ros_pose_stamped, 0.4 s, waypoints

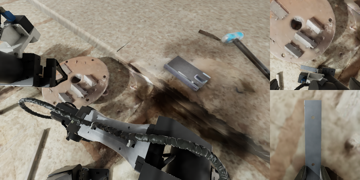R 185 245 14, 9 34 -94, 97 -25 0, 20. L 268 271 297, 45 -2 -89, -2 -100 1, 93. Camera 93 26 538, 49 1 -87, 1 -100 -1
right_pose: {position: {x: 0.1853, y: 0.2450, z: 0.0143}, orientation: {x: -0.778, y: -0.603, z: -0.139, w: 0.108}}
right_gripper: {position: 0.0204}
left_pose: {position: {x: 0.2682, y: 0.2706, z: 0.2970}, orientation: {x: 0.973, y: -0.007, z: 0.232, w: 0.008}}
left_gripper: {position: 0.0932}

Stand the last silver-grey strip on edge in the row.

right_pose: {position: {x: 0.1827, y: 0.2248, z: 0.0516}, orientation: {x: -0.781, y: -0.601, z: -0.147, w: 0.088}}
right_gripper: {position: 0.0000}
left_pose: {position: {x: 0.2681, y: 0.2706, z: 0.2970}, orientation: {x: 0.973, y: -0.007, z: 0.232, w: 0.008}}
